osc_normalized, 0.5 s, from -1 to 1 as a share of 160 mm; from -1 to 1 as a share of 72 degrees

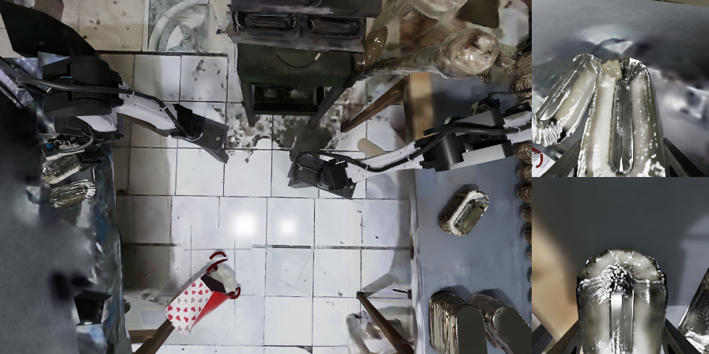R 267 -569 33, 15 5 -99, -12 -99 -7, 67. L -218 548 6, -68 52 -52, 62 78 -4, 67. Camera -122 -42 860, 7 0 -100, 34 -94 3

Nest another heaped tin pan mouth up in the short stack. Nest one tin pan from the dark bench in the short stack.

[0.008, -0.008, 0.082, -0.009, -0.008, -0.001, 0.43, -0.005, -0.002, 0.088, 0.006, 0.002, 0.002, 0.42]
